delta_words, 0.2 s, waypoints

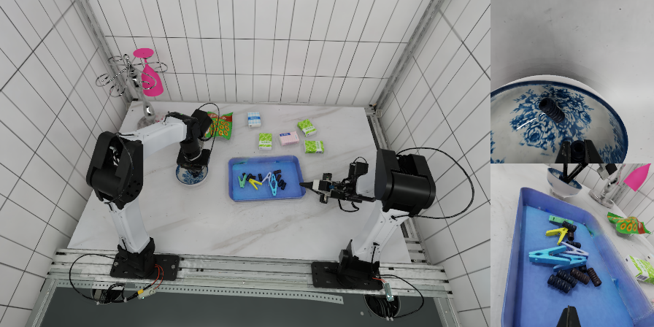R 198 782 452, -93 18 30, 19 -46 87, 0. L -176 768 507, 0 100 4, 100 0 -10, 11. Camera 833, -1 82 57, 100 1 0

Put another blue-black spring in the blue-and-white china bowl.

R right 1 down 11 tipnear 2 cw 1 tipright 3 L left 2 down 12 away 5 tipaway 3 cw 2 tipright 2 close 11
